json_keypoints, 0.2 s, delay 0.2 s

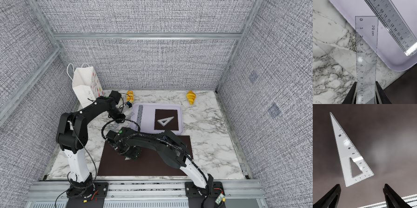R 170 95 37, -2 -2 -100, -38 -93 2, 69. L 398 177 69, 15 -17 -97, -71 -70 1, 27. Camera -126 -52 876, 64 0 -77, -1 -100 0
{"right": {"points": [171.8, 96.6, 156.5, 186.4, 135.9, 35.5, 152.8, 53.3, 37.5]}, "left": {"points": [379.6, 197.5, 185.9, 381.1, 160.8, 69.2, 414.5, 193.7, 68.7]}}

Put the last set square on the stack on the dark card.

{"right": {"points": [176.8, 98.7, 140.7, 192.8, 140.6, 20.7, 160.4, 57.0, 20.7]}, "left": {"points": [379.0, 197.6, 185.8, 383.9, 164.8, 69.1, 409.3, 190.0, 68.6]}}
